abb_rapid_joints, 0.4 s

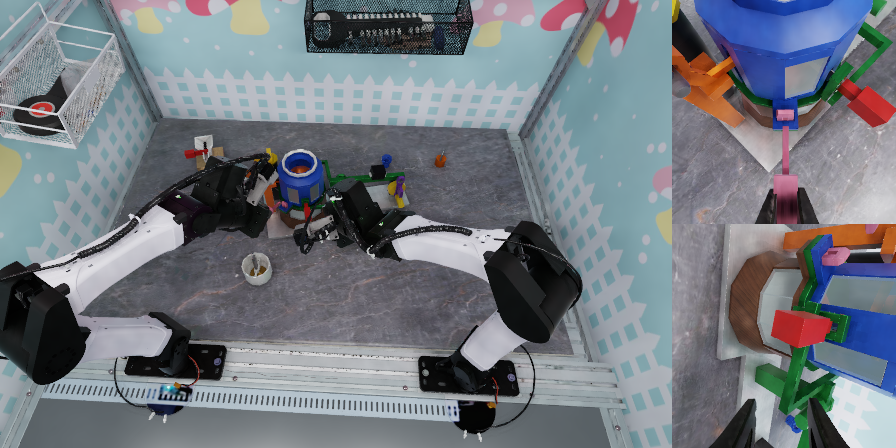R joints 49 89 53 -5 13 -77, 310 -4 127, 65 41 -64, 56 30 77, 32. L joints -28 67 48 -30 2 3, 287 142 150, 56 -35 -75, -53 -85 1, 12. Camera -198 -32 845, 56 2 -83, 5 -100 1
T_ROB_R: MoveAbsJ [49.2,89.0,53.2,-4.7,13.0,-76.5], vmax, fine, tool0;
T_ROB_R: g_MoveTo 32.0;
T_ROB_L: MoveAbsJ [-28.4,67.1,48.2,-29.6,2.4,2.5], vmax, fine, tool0;
T_ROB_L: g_MoveTo 12.3;

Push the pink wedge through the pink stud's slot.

T_ROB_R: MoveAbsJ [49.2,89.0,53.3,-4.7,13.0,-76.6], vmax, fine, tool0;
T_ROB_R: g_MoveTo 33.1;
T_ROB_L: MoveAbsJ [-28.6,66.7,46.5,-28.2,1.9,2.2], vmax, fine, tool0;
T_ROB_L: g_MoveTo 0.0;
